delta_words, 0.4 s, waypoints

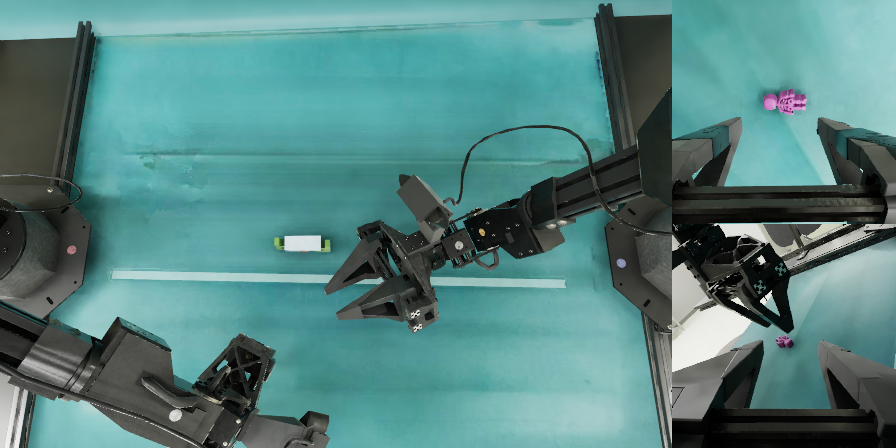R 0 600 70, -91 0 -42, -36 50 79, 32. L -129 647 -49, -1 100 1, -44 0 -90, 51. Camera 692, -1 96 27, 100 1 0

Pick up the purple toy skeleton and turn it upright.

R open 1 L left 2 down 32 near 2 cw 2 tipleft 1 open 1
